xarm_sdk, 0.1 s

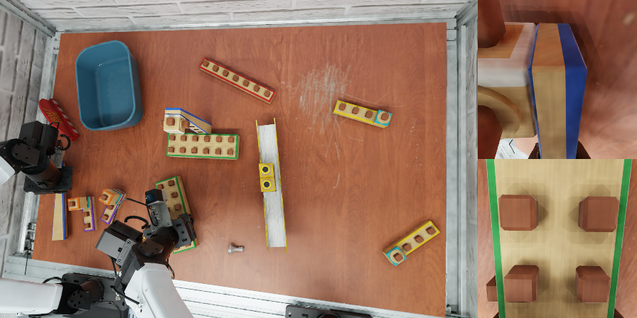R 201 86 20, 24 9 -97, 37 -93 1, 63. L 264 447 28, -34 43 -84, 11 -87 -48, 20. Camera 318 -181 696, 9 17 -98, 7 -98 -17
right.set_servo_cartesian([200.6, 85.6, 20.4, 179.7, -15.0, 21.7])
right.set_gripper_position(573)
left.set_servo_cartesian([264.1, 446.7, 28.5, -150.0, 14.3, 15.1])
left.set_gripper_position(185)

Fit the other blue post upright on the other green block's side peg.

right.set_servo_cartesian([204.5, 82.1, 28.2, 179.8, -15.0, 29.4])
right.set_gripper_position(207)
left.set_servo_cartesian([266.0, 443.7, 68.8, -150.3, 13.7, 15.1])
left.set_gripper_position(0)
